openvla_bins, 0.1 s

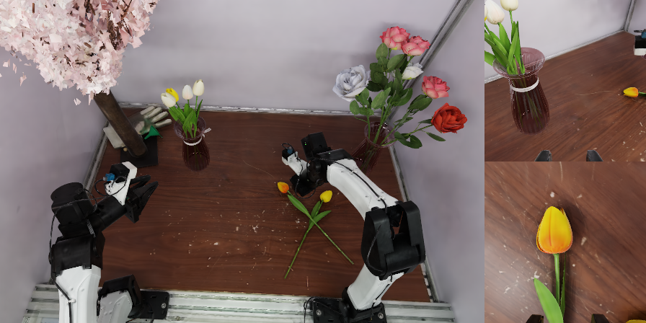R 187 79 969, -17 32 93, 81 -50 32, 29. L -236 55 750, 60 -50 62, 78 53 -32, 25. Camera 959, 1 -53 -85

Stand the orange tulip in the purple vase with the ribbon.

128 128 128 128 128 128 78 128 128 128 128 128 128 70
